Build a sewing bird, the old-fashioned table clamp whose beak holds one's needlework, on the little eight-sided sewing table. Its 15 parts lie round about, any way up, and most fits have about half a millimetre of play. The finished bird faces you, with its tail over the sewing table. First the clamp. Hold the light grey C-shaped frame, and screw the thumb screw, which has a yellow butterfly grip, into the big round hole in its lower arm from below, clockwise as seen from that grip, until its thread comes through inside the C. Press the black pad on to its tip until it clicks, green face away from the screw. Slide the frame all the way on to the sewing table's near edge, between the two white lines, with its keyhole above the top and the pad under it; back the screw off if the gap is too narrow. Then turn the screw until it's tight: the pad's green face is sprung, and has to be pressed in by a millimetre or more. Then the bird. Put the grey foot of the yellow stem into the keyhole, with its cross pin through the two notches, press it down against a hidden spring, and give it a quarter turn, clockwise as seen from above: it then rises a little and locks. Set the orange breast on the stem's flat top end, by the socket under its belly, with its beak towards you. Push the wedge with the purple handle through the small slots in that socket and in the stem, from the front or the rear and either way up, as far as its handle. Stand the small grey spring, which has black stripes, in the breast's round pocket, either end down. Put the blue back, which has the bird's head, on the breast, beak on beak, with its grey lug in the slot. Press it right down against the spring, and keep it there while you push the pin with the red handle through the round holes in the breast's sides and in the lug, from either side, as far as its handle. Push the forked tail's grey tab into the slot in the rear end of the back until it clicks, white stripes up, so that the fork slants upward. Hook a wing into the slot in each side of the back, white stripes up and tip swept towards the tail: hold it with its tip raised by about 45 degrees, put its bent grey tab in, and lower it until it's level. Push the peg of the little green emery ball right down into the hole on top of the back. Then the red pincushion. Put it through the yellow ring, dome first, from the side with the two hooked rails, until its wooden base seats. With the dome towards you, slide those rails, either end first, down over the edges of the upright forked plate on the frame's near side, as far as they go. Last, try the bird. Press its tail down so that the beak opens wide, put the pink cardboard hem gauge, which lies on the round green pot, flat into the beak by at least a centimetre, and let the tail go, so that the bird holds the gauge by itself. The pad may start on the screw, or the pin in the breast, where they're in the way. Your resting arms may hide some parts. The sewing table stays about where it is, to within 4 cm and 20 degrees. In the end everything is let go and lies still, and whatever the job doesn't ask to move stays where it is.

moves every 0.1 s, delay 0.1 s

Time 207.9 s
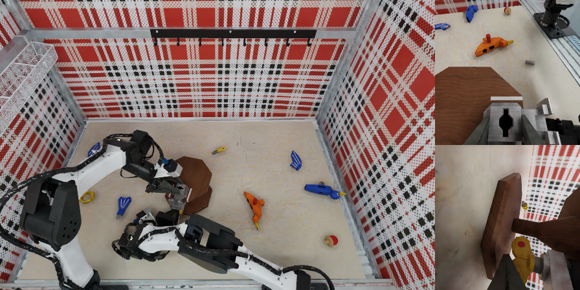C551 R469716350533532589507405532000 L474684353581555480477499403030

R499485496501496505500
R499485495501494505500
R498485494502492506500
R499485494501491505500
R500486495501490504500
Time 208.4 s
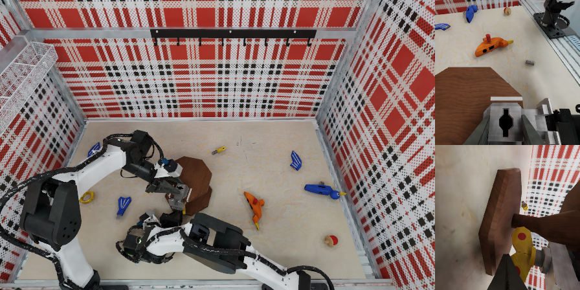C551 R472716348527532591506405532000 L474684353581555480477499403030

R499487496501489504500
R497487497501490505500
R494486498501489506500
R492485499501488508500
R493485499501488508500
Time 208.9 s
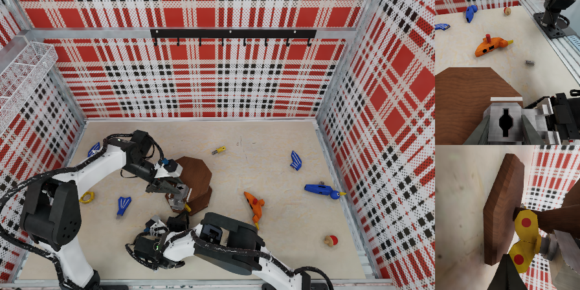C551 R477716347518532593499405533000 L474684353581555480477499403030

R491485500501487509500
R490486502500486509500
R490486503500487509500
R489485504500486510500
R489485505500486510500
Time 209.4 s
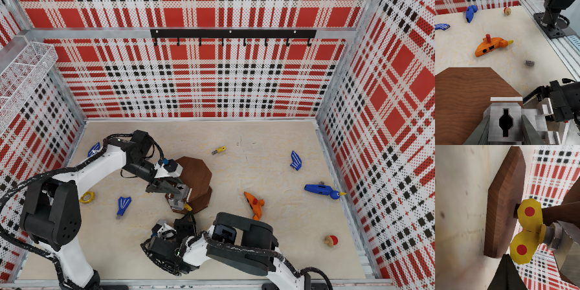C551 R480716347507532595495405532000 L474684353581555480477499403030

R490485504500486509500
R489485505500485509500
R489484506500485509500
R490484506501485509500
R490484506501485508500
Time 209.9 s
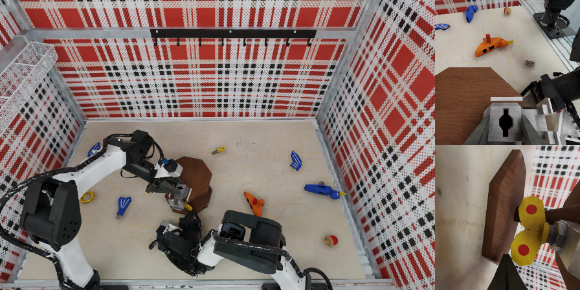C551 R482717349495534594492406533000 L474684353581555480477499403030

R489483506501484508500
R489483506501485508500
R489483507502484508500
R488482506502483508500
R488482505502484507500
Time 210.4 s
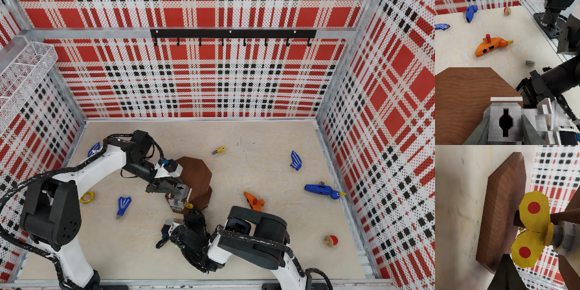C551 R483717352483535592490406533000 L474684353581555480477499403030

R487482506502483507500
R486482506503481507500
R486481505503482507500
R484481504504480507500
R482481503504478507500
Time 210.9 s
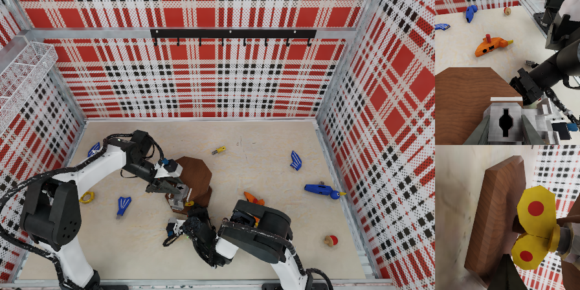C551 R483718355471536589486407533000 L474684353581555480477499403030

R483480502504479507500
R481480501504478507500
R479480499504477508500
R479479498505478508500
R481479496505482508500
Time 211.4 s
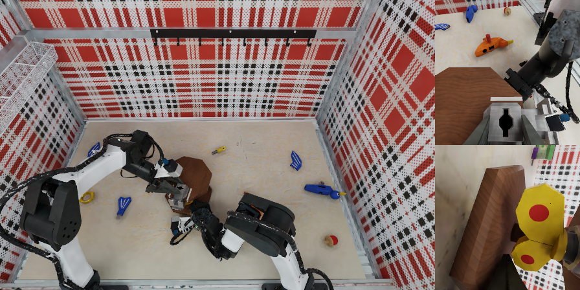C551 R482718359457538582481407532000 L474684353581555480477499403030

R482480493505486508500
R484480492505489507500
R487481493505491507500
R488481494505493507500
R489481495505493507500
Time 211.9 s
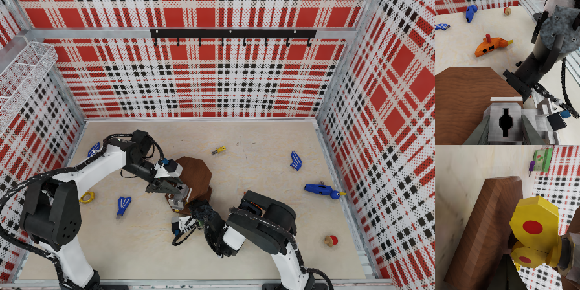C551 R480717359452538579479407531000 L474684353581555480477499403030

R489481495505493507500
R489481495505493507500
R490481495505494507500
R490481495505494507500
R490481495505494507500
R490481495505494507500
R490481495505494507500
R490481495505494507500
R490481496505494507500
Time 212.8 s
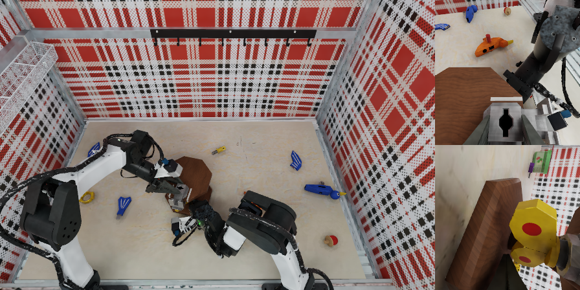C551 R479717358450537578479407530000 L474684353581555480477499403030

R492482498505496506500
R493484500504497506500
R493484500504498506500
R494484501503498506500
R493484500503498506500
R494484501503499506500
R493484500504498506500
R494484501504499506500
R494484501504499506500
R494484501503499506500
R497484498503505505500
R501484495503512505500
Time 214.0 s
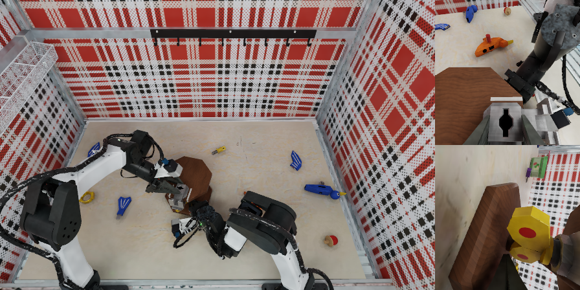C551 R479717357448536578479407529000 L474684353581555480477499403030

R505482487503511505500
R511480482502509505500
R518479481501508504500
R519480480501506504500
R513484481501510503500
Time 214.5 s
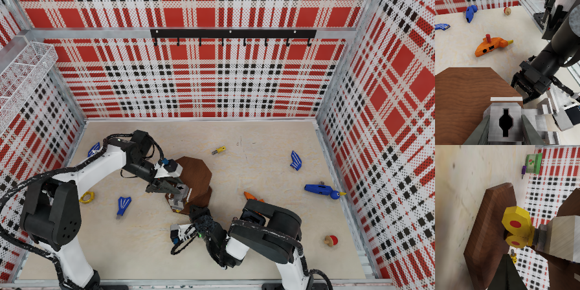C551 R481712349452533581483406528000 L474684353581555480477499403030

R510489482500514503500
R503493486500521502500
R501495491500526502500
R496493495501530503500
R498497496500533502500
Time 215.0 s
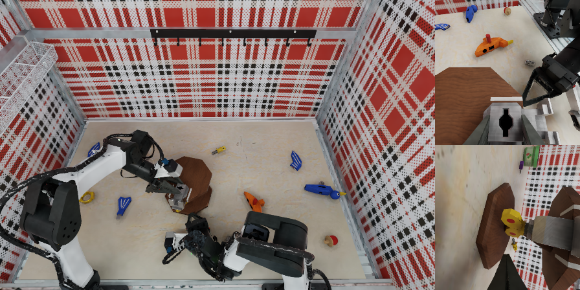C551 R478709342466532588490405531000 L474684353581555480477499403030

R500505496500533499500
R502508496500533496500
R502508497500533495500
R502505497501533494500
R503503499502532493500
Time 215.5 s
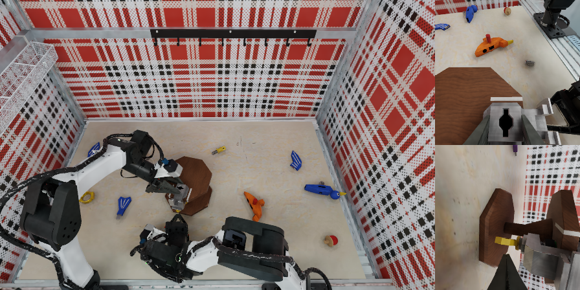C551 R468709341497535593506407536000 L474684353581555480477499403030

R505501500502530491500
R509499500503525491500
R510495502503519491500
R513491504504514491500
R515490505504510491500
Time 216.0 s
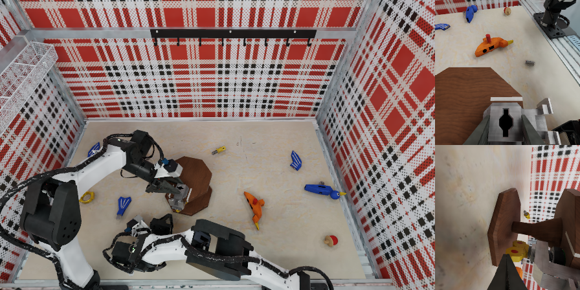C551 R462712342521538590515408535000 L474684353581555480477499403030

R511490506504506491500
R508492508504505492500
R505493509504504493500
R504493509503504493500
R503493508503503494500
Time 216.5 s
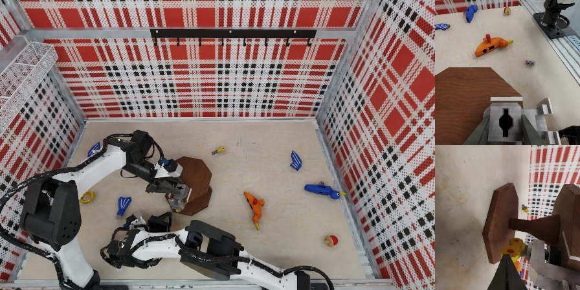C551 R462711344528537589515407534000 L474684353581555480477499403030

R505494506503502494500
R507495505503501494500
R507496503503500493500
R506496503503500494500
R506496503503500494500
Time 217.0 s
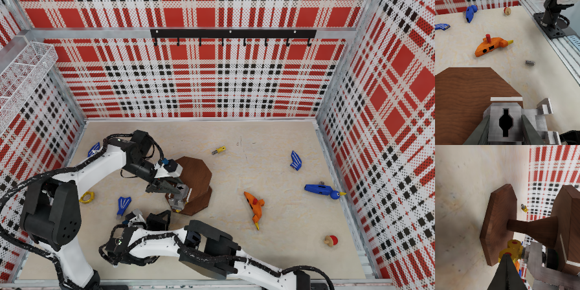C551 R461710345529537588515407534000 L474684353581555480477499403030

R506496503503500494500
R506496503503500494500
R506496503503500494500
R506496503503500494500
R506496503503500494500
R504496503503500496500
R503496503503500497500
R501497502
R500497501
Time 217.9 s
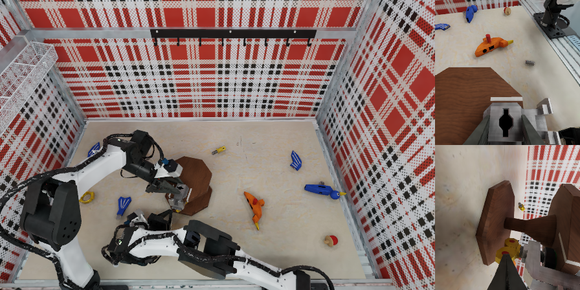C551 R463710345531533589511406532000 L474684353581555480477499403030

R500498501
R500498501
hold
hold
hold
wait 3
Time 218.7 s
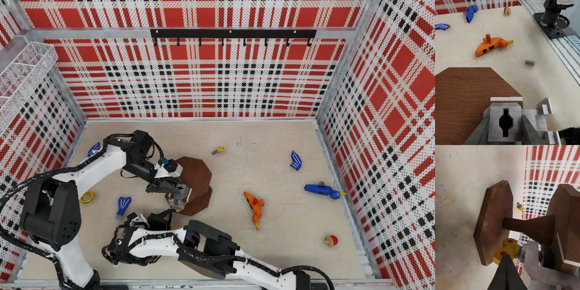C551 R463710346531533589510405531000 L474684353581555480477499403030

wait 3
R500501503
R500502506
R501502508
R500503507
R500503507
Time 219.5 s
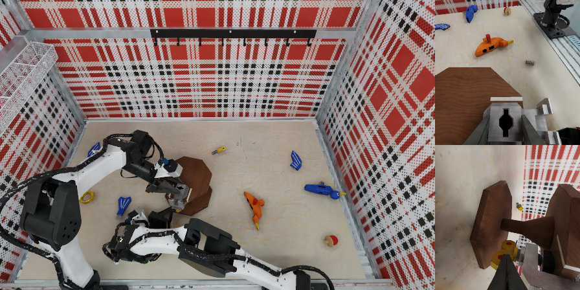C551 R463710348532532589511405530000 L474684353581555480477499403030

R500503506
R500503507
R500501506
R500500507
R499499507
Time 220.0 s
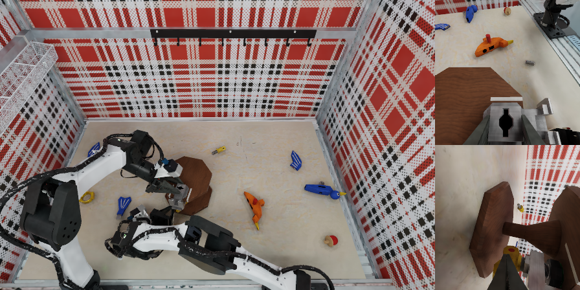C551 R464712350532532589509405531000 L474684353581555480477499403030

R499498508
R498496507
R499495507
R498494507
R498493508
